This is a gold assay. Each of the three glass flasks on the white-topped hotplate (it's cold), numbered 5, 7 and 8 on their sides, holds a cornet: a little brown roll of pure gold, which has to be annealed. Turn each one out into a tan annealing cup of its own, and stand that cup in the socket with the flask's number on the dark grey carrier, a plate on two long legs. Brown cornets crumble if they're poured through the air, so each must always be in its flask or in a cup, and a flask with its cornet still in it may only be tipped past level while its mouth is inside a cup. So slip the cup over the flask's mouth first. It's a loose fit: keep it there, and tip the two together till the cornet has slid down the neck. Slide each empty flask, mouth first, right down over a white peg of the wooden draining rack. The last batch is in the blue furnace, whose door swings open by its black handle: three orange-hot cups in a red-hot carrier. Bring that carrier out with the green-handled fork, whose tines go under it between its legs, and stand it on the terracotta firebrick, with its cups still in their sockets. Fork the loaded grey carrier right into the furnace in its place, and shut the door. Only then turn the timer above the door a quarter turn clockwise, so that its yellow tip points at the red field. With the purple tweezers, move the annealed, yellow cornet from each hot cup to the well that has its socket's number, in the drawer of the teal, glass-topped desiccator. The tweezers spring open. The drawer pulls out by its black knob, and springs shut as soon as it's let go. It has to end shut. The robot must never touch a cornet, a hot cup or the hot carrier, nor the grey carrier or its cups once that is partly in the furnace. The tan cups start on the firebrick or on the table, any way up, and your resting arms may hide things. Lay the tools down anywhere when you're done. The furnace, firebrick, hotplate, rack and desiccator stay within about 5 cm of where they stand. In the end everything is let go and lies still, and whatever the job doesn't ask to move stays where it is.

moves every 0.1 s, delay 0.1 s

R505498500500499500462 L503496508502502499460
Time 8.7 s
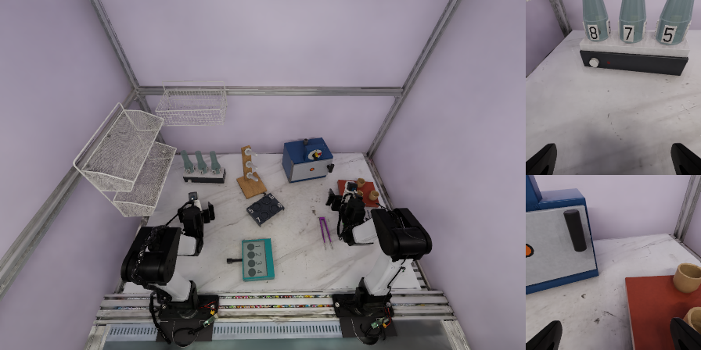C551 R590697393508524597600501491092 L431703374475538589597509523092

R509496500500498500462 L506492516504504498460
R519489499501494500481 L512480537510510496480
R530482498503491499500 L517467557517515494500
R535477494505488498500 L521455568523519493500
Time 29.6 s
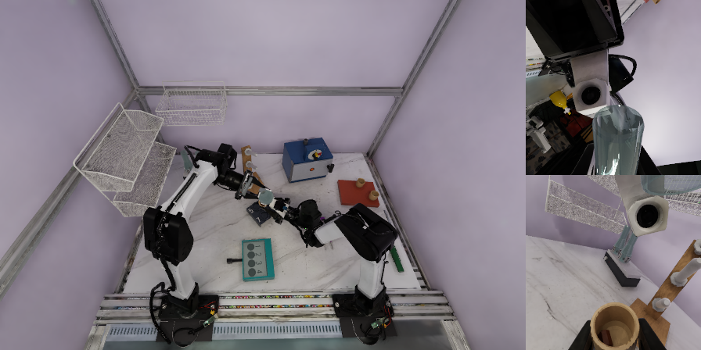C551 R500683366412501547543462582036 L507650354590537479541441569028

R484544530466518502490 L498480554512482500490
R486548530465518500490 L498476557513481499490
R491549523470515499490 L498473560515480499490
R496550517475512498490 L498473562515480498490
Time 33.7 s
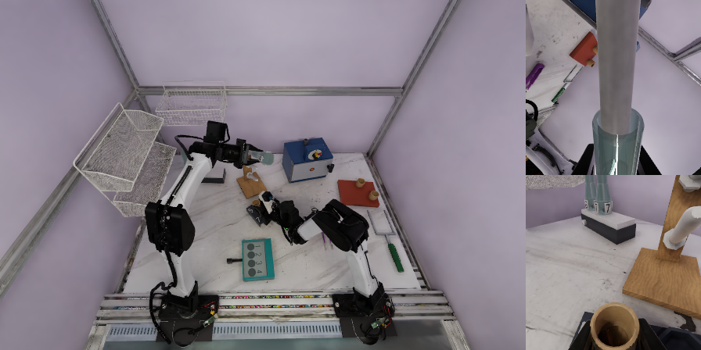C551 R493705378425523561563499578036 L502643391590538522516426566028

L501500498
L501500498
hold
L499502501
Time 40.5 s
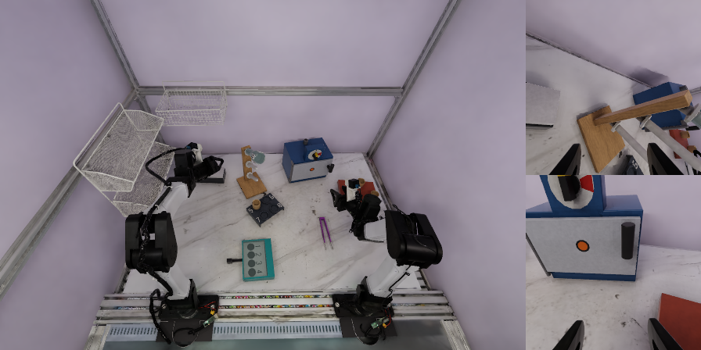C551 R586693391470523592595501531054 L454669404541544580577437495052

R555487481506511498500 L468468499534487526500
R557491486506511498500 L469471503532487525500
R559494490506511497500 L469474507531487524500
R562501493505512497500 L470477511530487523500
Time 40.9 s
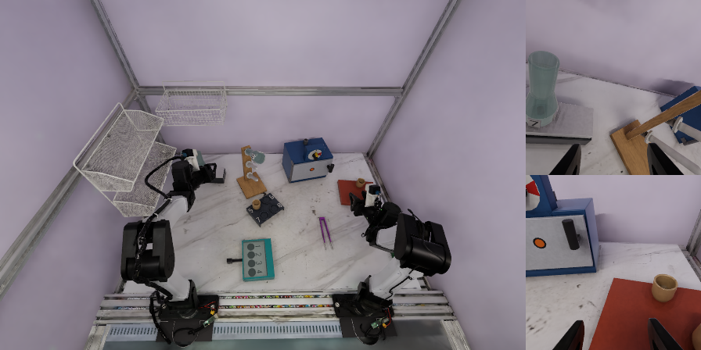C551 R604692386482522596598501518054 L446671402525535590589456492052

R564510496504512498500 L471482515528487522500
R555508498504510498500 L473495520525486520500
R546499500505508496500 L475504522523486519500
R526490502506504496500 L476508519522486517500
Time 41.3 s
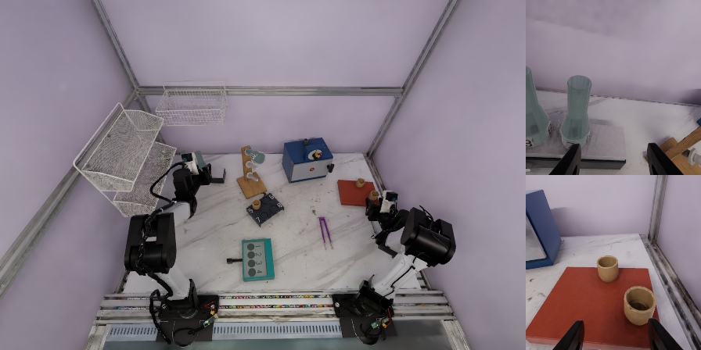C551 R626699383498522598600502502054 L438675406508520598598479497052

R514487503506501496500 L477506516522487517500
R507489503504500497500 L481496510521489514500
R506491503503500497500 L484489505520490512500
R507491503503500498500 L490478501518493508500
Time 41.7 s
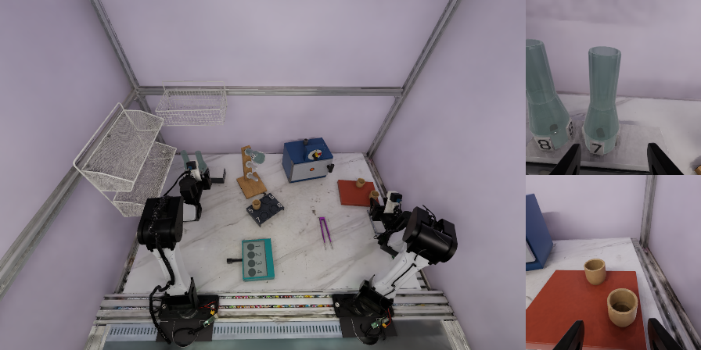C551 R629698383500519598600500500054 L432688411496513599600494505052

R507491503503500498500 L494474500515495505500
R506493502 L497475499512497503500
R504497501 L498480499509498502500
L499484499508499501500
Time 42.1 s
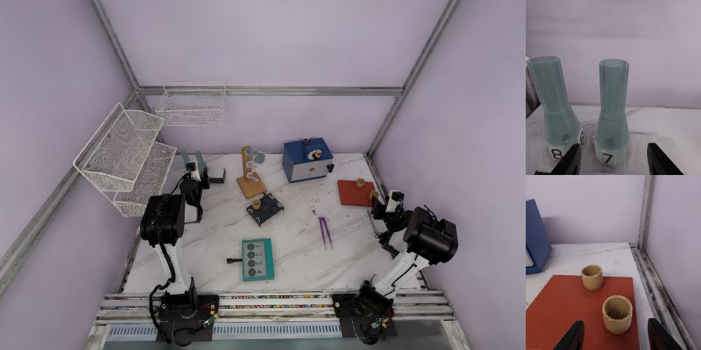C551 R630696384500516599600498500054 L430685411492504600600498508052

L500486499507499501500
L500488499506499500500
L500493499504500500500
L500497500
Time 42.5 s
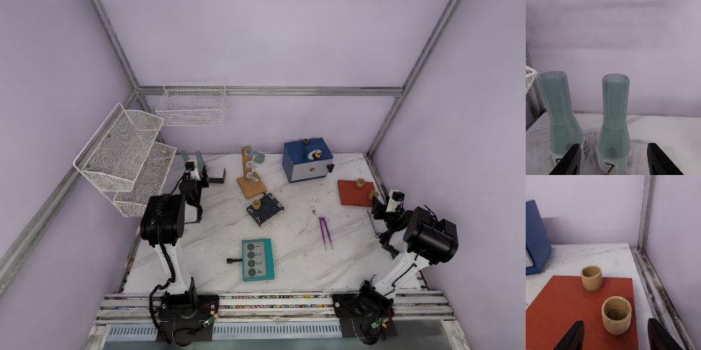C551 R631696384500516599600498500054 L430682411491499600600499509052

hold
L501502500
L501502500
L501502500
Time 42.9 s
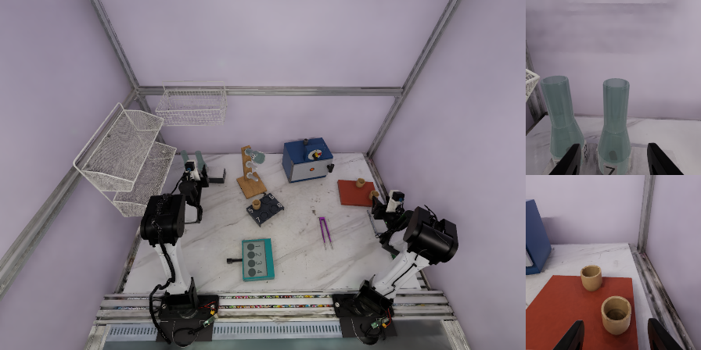C551 R631696384500516599600498500054 L430681411491497599600499509052

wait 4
R500502502 L500501504
R500504504 L500501507
R500510511 L499500517
R500513515 L498497525
R500510513 L499495523
R498507512 L499497520
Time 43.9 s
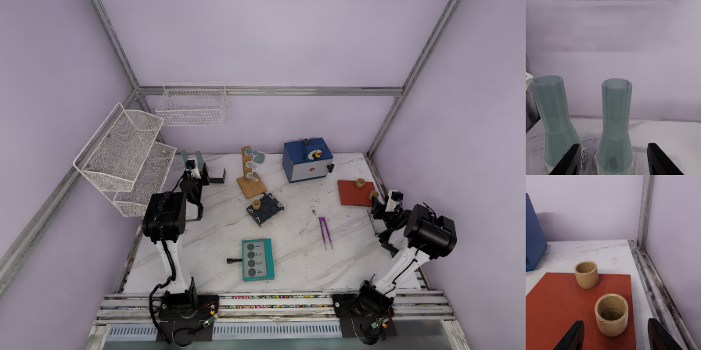C551 R632700387500518598600499500054 L430682415491496599600499509052

R498504512 L499500518
R499505513 L499500519
R499506511 L499499517
R500505509 L499499514
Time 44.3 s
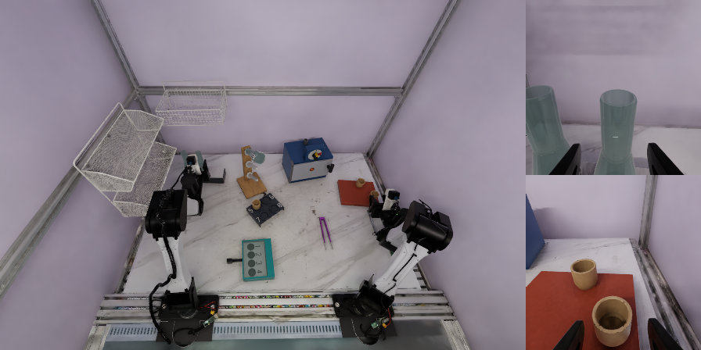C551 R632703390499517599600498501054 L429682420491496599600499509052

R500503508 L500499513
R499503508 L500499513
R498503507 L500499514
R498503507 L500499512
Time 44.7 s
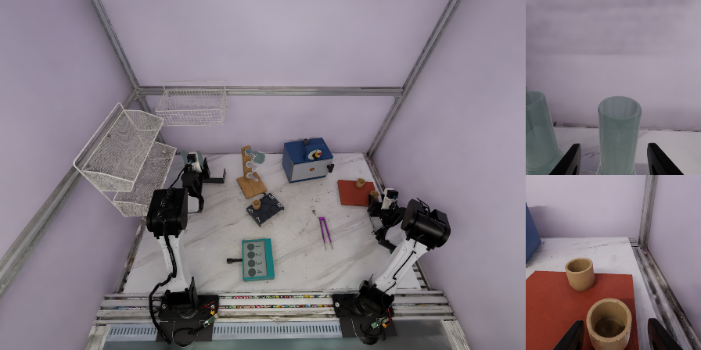C551 R632705392500517599600497501054 L429682423491496599600499509052

R498502505 L500498509
R498500503 L501498506
R498499502 L501498505
R498499502 L501497505
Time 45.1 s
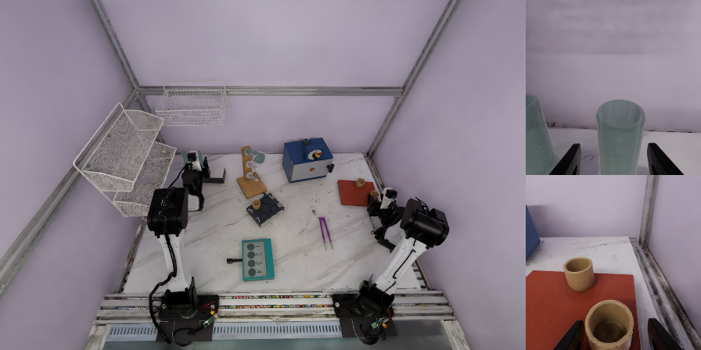C551 R632706393500517599600497501054 L429682425491497600600499509052

R498499502 L501497505
R498499502 L501497504
R498499501 L501499502
hold
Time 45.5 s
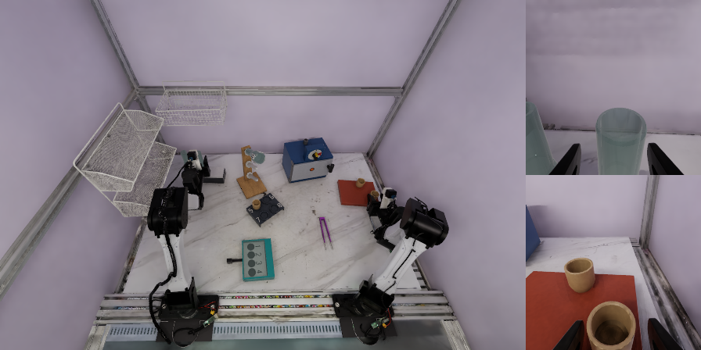C551 R632706394500517599600497501054 L429681426491497600600499509052

hold
hold
hold
hold
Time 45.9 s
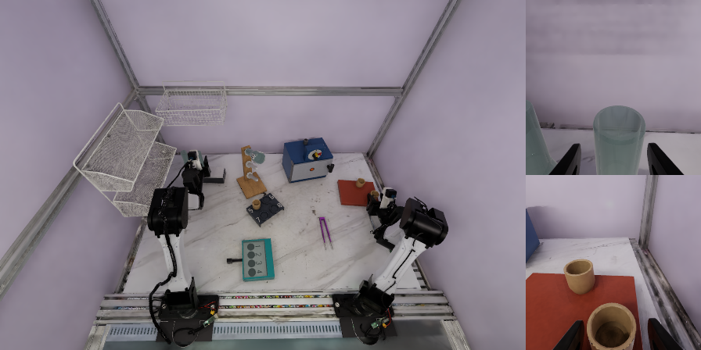C551 R632705394500516599600498500054 L429682426491498600600499509052

R499501499500500500470 L500499500500500500463
R499501499500500500470 L500499500500500500463
R499501499500500500485 L500499500500500500481
R499501499499500501489 L500499500500500500488
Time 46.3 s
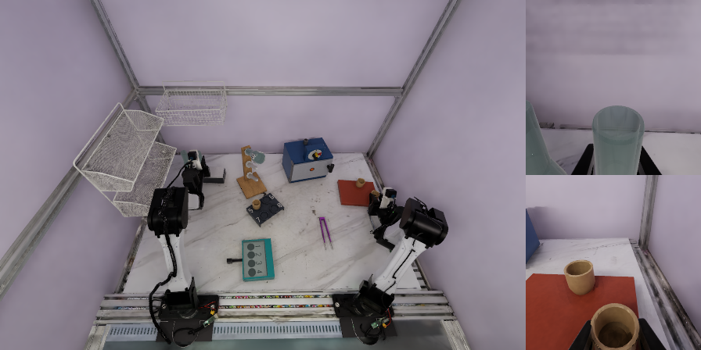C551 R632705394501516599600498500036 L429682426491498600600499509028

R499501499499500501489 L500499500500500500488
R499501499499500501489 L500499500500500500488
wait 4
R500496500 L500492498
R500490500 L500485496
R498476501500500499490 L501482481
R497461502 L502480466
R483454502502495493490 L509479454499503500490
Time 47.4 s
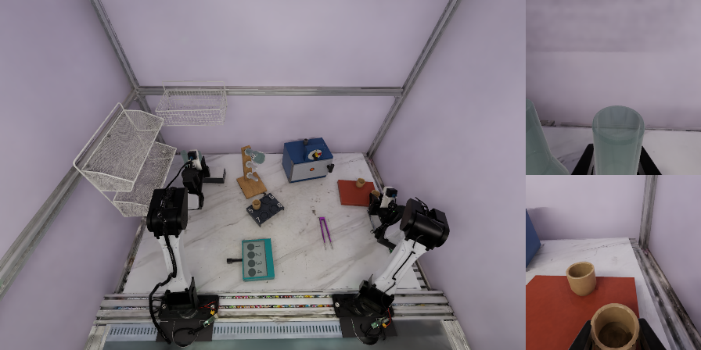C551 R631704394501518598600499499036 L429682426491500600600499509028

R469457502502490488490 L516478452500506500490
R451468500502485482490 L530481454497512498490
R440477498502481478490 L543484456494519497490
R434479496505478474490 L553490455490524495490
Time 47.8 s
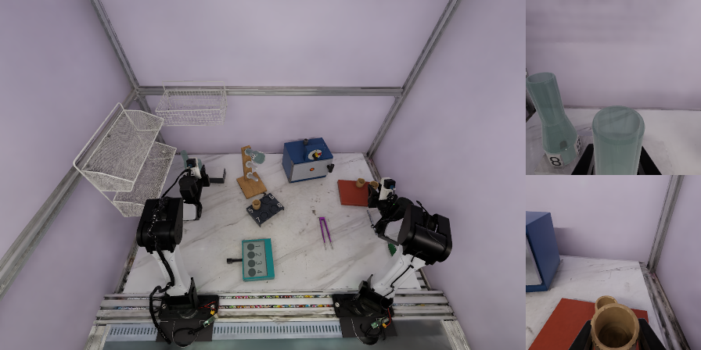C551 R621687394493512599599487508036 L434680409496508600600498504028

R434477495508477472490 L558496454488527494490
R434477495511477471490 L560505452484529493490
R434478496512477471490 L562512451481530492490
R434481497514477471490 L562515450479531490490
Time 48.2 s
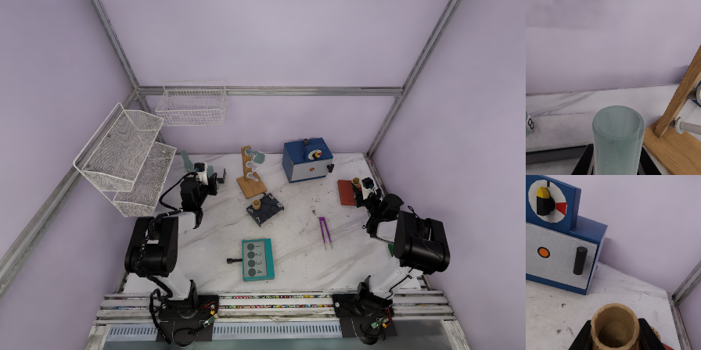C551 R598681393473509596588462529036 L451679397521520596598491480028

R434483498516478471490 L562515449477531489490
R434484499519478472490 L561513446476531488490
R433482501521478473490 L559509442475531488490
R433479500525478474490 L556501438475530487490
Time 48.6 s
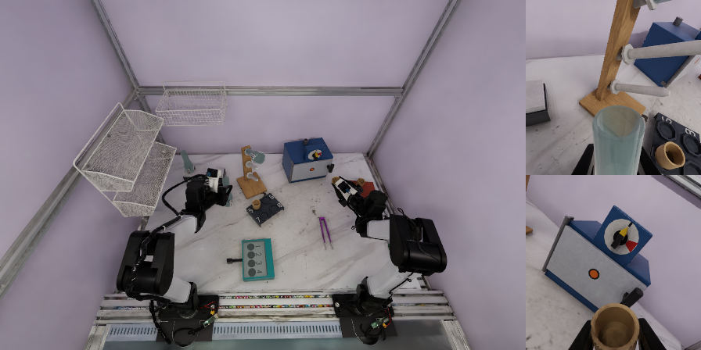C551 R578678391455507589570441541036 L467682385546535582589477460028

R433477500527479475490 L552492435475529486490
R433481496528479476490 L547485431475528485490
R433481493529480477490 L544482427474528485490
R433481488531480479490 L539481425473527485490
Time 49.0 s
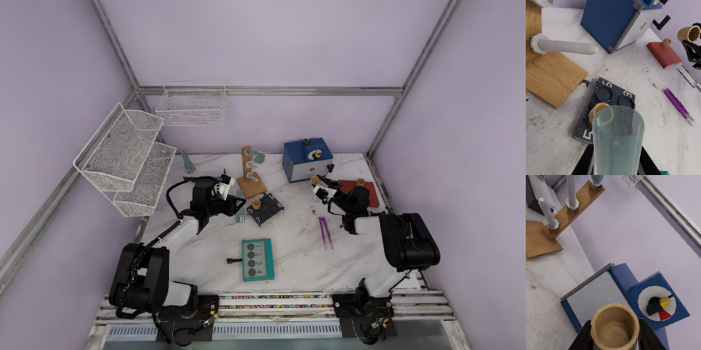C551 R553675388433502574540417539036 L484683366572546552569453445028

R432481485533480481490 L536479425472526485490
R433481480534481483490 L537481441477520488490
R434481477535481485490 L539482457482515490490
R437480473536482487490 L535485474489509493490
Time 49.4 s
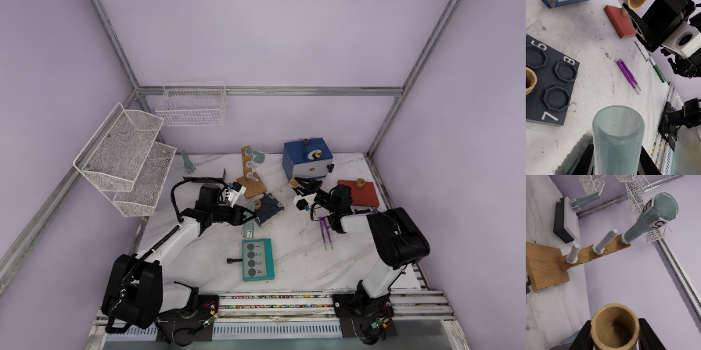C551 R530672381418498557518404522036 L496679348585547524552434446028

R438480470536482489490 L529486487494504494490
R446484468533485492490 L517489496497501495490
R453486467530487494490 L509491502499500496490
R469491470523492496490 L503493505500500497490
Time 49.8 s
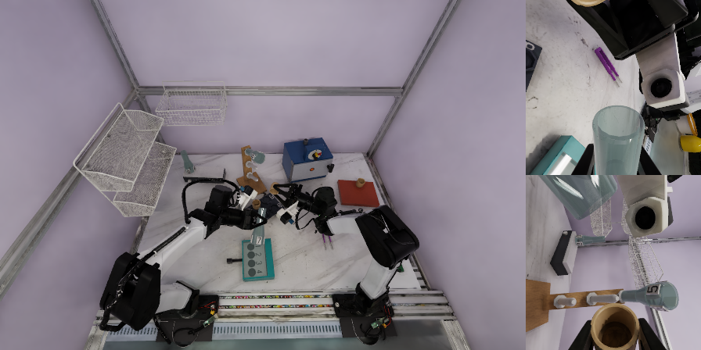C551 R512669371409493540506400498036 L504677342588546515546428448028

R481493473517495498490 L502494504501500497490
R492496480512498499490 L502493503502500497490
R498497484508500500490 L502493502502501497490
R500491493507502502490 L501494502502501498490
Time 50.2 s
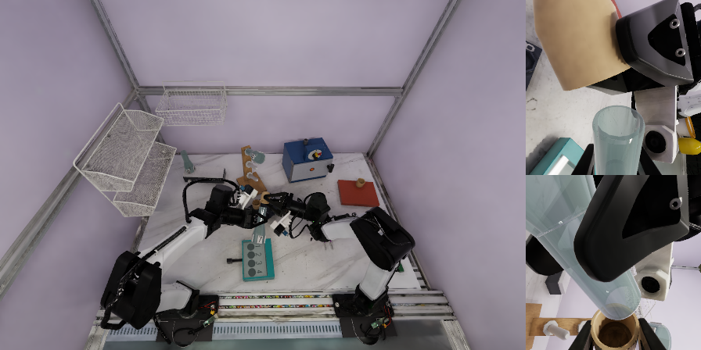C551 R503671360405493529503401485036 L505676343588545515546427450028

R501486498507502503490 L501496501
R502484501507502503490 L501496499
R502486502506502502490 L501497499
R502486501506502502490 L501498499
